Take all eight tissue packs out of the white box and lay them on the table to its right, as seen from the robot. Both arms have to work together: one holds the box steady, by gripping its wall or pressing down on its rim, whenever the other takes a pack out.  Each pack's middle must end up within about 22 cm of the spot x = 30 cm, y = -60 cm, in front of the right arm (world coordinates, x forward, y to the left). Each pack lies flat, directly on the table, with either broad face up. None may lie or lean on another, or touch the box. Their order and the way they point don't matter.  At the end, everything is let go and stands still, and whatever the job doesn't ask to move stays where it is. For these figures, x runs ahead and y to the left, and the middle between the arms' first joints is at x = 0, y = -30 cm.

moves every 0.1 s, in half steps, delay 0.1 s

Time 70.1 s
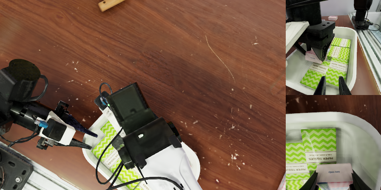C578 R497685264490599512570499572044 L474676258587530461458506410020

R528406476488490486500 L489532501497492515500
R553400468490486485500 L489530501497492515500
R583404457490484482500 L489530501497492515500
R603440443491486480500 L489530501499492514500
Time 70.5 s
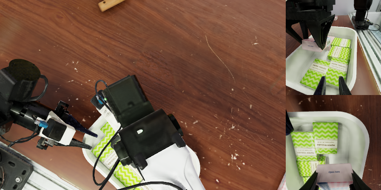C578 R499674261492599507566500575044 L474676258587530461458506410020

R611468444491488480500 L489532501497492515500
R601492447492488482500 L489532501497492515500
R596504447490488482500 L489530501497492515500
R594506451491488484500 L489528501499492514500
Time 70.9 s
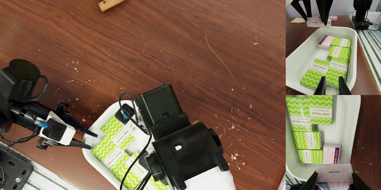C578 R513667254498600504563498578044 L474676258587530461458506410020

R592502452493488483500 L489530501499492514500
R594502451493488483500 L489532501497492515500
R593506449493486483500 L489532501498492517500
R595508448491486484500 L489530501497492515500
